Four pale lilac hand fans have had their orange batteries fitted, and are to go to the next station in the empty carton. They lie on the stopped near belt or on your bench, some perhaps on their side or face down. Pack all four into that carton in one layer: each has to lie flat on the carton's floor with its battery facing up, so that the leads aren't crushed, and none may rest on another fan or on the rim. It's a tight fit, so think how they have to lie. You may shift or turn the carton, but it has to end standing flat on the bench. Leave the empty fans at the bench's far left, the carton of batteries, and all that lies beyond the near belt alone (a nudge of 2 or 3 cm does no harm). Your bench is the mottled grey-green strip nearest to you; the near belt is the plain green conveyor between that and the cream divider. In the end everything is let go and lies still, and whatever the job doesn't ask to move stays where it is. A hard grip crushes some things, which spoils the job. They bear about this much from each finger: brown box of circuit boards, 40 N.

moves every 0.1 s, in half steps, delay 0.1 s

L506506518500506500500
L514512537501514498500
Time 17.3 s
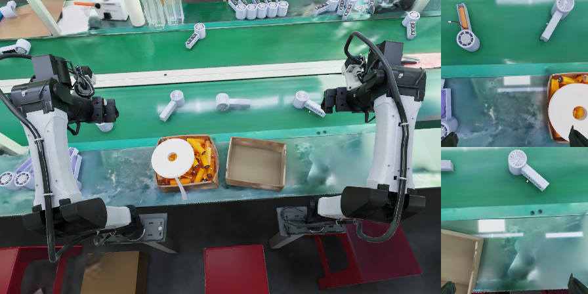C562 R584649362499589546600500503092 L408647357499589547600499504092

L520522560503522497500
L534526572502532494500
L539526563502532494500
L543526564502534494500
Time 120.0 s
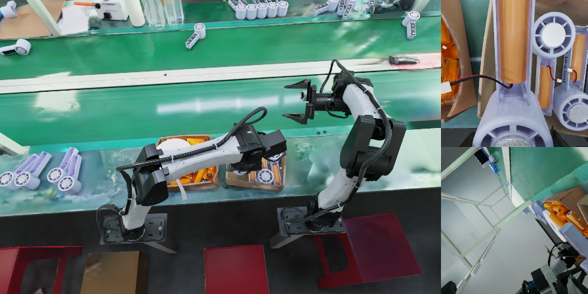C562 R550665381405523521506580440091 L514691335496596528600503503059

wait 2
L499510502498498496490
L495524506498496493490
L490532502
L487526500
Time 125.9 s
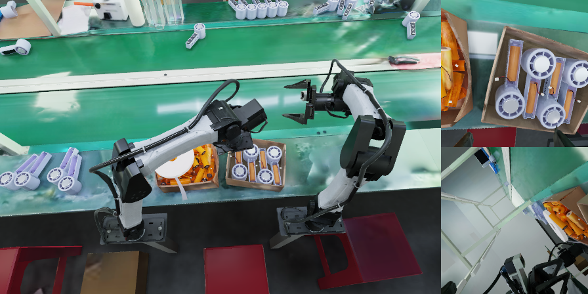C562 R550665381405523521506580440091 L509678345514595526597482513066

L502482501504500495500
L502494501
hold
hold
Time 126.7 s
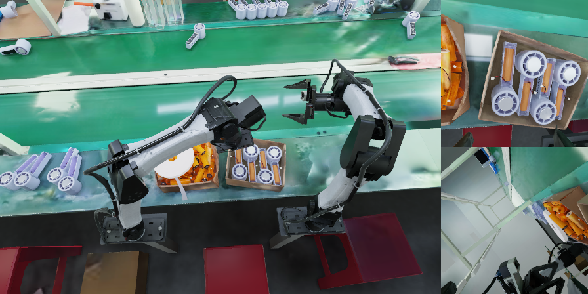C562 R550665381405523521506580440091 L509675345517595528597479513066

hold
hold
hold
hold
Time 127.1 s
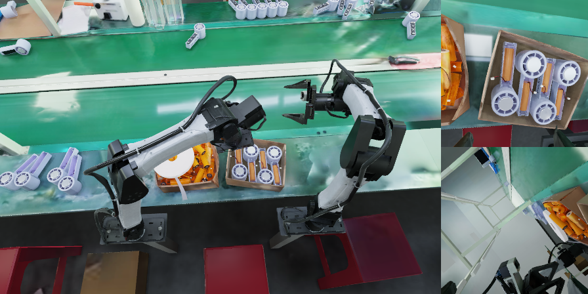C562 R550665381405523521506580440091 L509675345517595528597479513066

hold
hold
hold
hold
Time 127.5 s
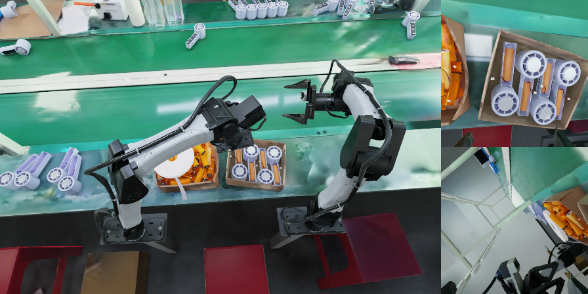C562 R550665381405523521506580440091 L509675345517595528597479513066

done
